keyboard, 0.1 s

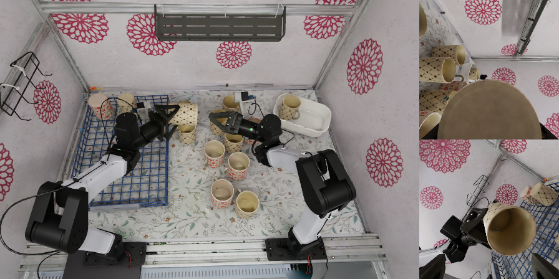R 18 647 483, -95 -14 29, 4 85 53, 91. L -110 666 505, 71 14 69, 12 -99 7, 76. Camera 913, 1 85 52, 100 -1 0

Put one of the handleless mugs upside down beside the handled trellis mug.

R> d4 f2 s2 i1 l2 L> a7 f3 w6 j3 x41
